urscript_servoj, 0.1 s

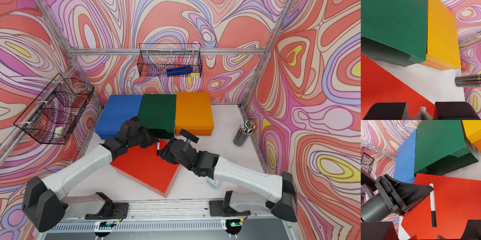R joints 63 69 59 -23 20 70, 189 23 240, 67 55 -50, 1 -68 -73, 30. L joints -33 73 55 -18 6 -54, 286 58 194, 62 -53 -58, 3 -72 69, 7. Camera -123 -52 866, 64 -2 -77, -2 -100 0
servoj([1.0987, 1.1984, 1.0294, -0.3929, 0.3499, 1.2227]) # right
rq_move(151) # right
servoj([-0.5673, 1.2801, 0.9602, -0.3066, 0.1098, -0.9358]) # left
rq_move(231) # left

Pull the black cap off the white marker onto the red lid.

servoj([1.0736, 1.2679, 1.0203, -0.3531, 0.3234, 1.1975]) # right
rq_move(143) # right
servoj([-0.5757, 1.2721, 0.9706, -0.2995, 0.1153, -0.9407]) # left
rq_move(255) # left
